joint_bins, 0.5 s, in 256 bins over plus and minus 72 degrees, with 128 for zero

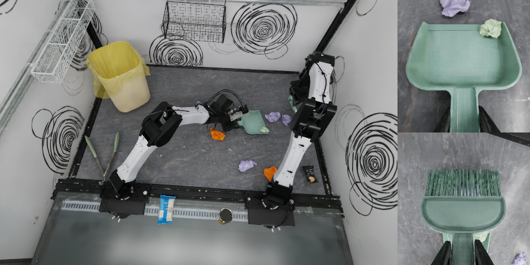R joints -16 132 132 -89 -1 59, 431 -423 146, 2 1 -100, -97 -26 -3, 23. L joints -47 138 99 -9 20 20, 361 -176 30, 17 -69 -70, -97 -25 1, 26. Camera -198 -13 945, 48 2 -88, 6 -100 1

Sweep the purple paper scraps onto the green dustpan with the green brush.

128 128 128 128 128 127 0 128 128 128 128 128 128 0
